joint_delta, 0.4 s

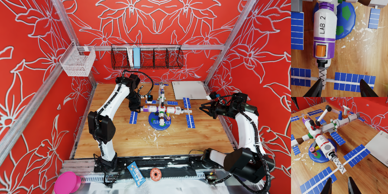R joints -25 65 64 -65 -55 -62, 262 -275 262, 57 65 -51, 75 -66 0, 26. L joints -23 103 105 -86 16 67, 299 123 215, -1 -30 -95, -100 2 1, 59. Camera -148 96 863, 64 -2 -77, -3 -100 1

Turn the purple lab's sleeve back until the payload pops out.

R500500500500500500499 L638308278686621445501
